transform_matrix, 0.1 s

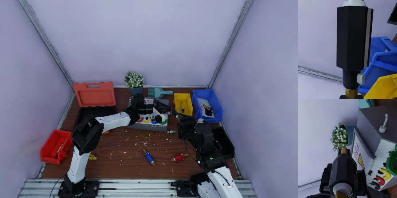R 264 -218 253, 89 32 -32, -33 0 -94, 65. L 359 -176 226, 6 -100 -4, -36 1 -93, 10. Camera -117 -69 877, 64 1 -77, 0 -100 -1
right matrix: 0.300 -0.332 0.894 0.264 -0.949 -0.004 0.316 -0.218 -0.101 -0.943 -0.317 0.253; gripper: 0.065
left matrix: -0.931 -0.361 0.061 0.359 -0.071 0.014 -0.997 -0.176 0.359 -0.933 -0.039 0.226; gripper: 0.010

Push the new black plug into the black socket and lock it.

right matrix: 0.311 -0.309 0.899 0.274 -0.947 -0.027 0.319 -0.215 -0.075 -0.951 -0.301 0.253; gripper: 0.066
left gripper: 0.000
